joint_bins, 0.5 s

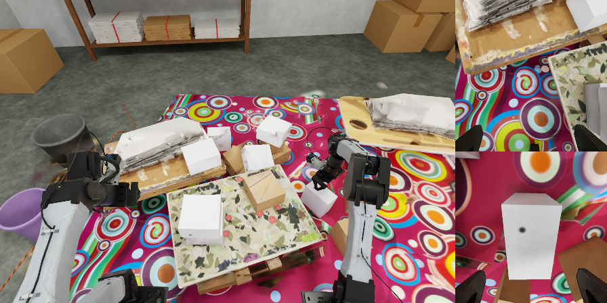R joints -10 143 113 -59 0 -50, 471 -394 183, 2 0 -100, 64 -77 1, 91. L joints 13 58 59 -61 7 9, 245 346 424, 53 0 -85, 4 -100 2, 92. Camera -128 1 1026, 68 3 -73, 3 -100 -2

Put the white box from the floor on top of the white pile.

128 130 125 134 128 128 255 128 124 125 133 118 110 255
